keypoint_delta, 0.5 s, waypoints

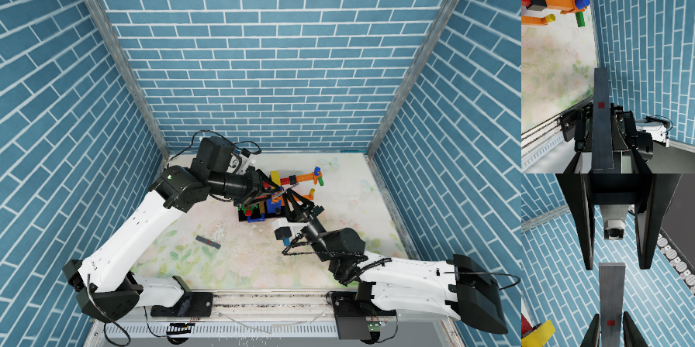R 74 496 338, -55 -36 76, 52 -86 -4, 17. L 26 462 324, 85 49 17, 51 -86 -6, 39. Camera 861, 0 77 64, 100 1 0

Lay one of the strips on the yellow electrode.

R500500500509485499491514500 L509507506497506503501498500
